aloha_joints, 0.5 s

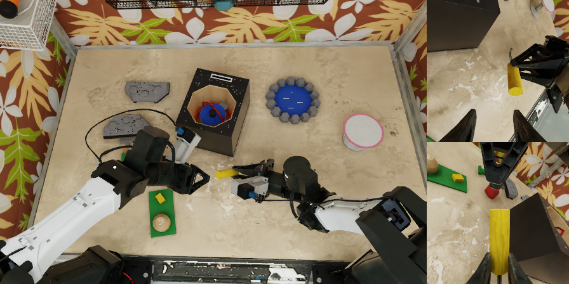R joints 36 94 22 52 -29 -52, 254 -14 93, 36 88 -32, 78 -10 62, 19. L joints -29 73 44 -26 29 -14, 233 80 128, 19 -67 -72, -47 -71 53, 46. Camera 3 0 866, 40 6 -91, 3 -100 -5
[-0.513, 1.277, 0.761, -0.446, 0.498, -0.245, 0.50, 0.634, 1.632, 0.381, 0.901, -0.514, -0.900, 0.21]

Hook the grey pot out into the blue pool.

[-0.565, 1.318, 0.807, -0.421, 0.542, -0.254, 0.49, 0.634, 1.632, 0.381, 0.901, -0.514, -0.900, 0.00]
